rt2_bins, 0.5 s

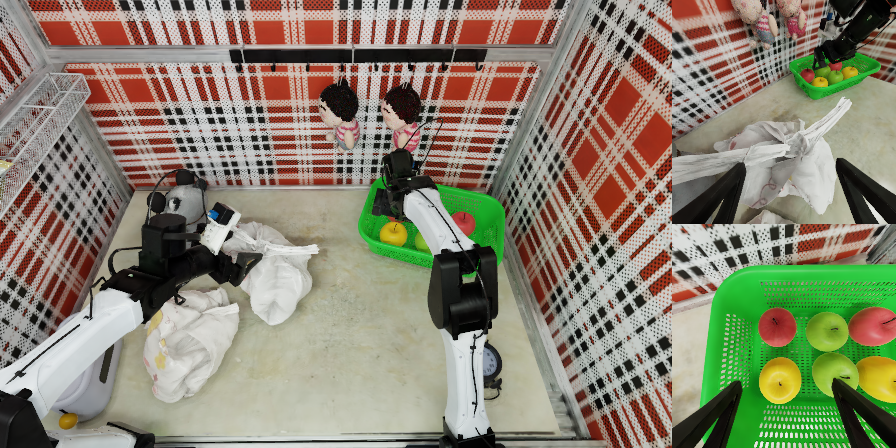R 552 -246 132, 54 -16 -83, -30 -95 -1, 91. L 370 128 228, 67 -58 -47, -66 -75 0, 91. Camera -121 -64 889, 64 -1 -77, -1 -100 0

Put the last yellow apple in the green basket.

0 127 129 140 127 129 126 0 123 134 134 127 128 129 1
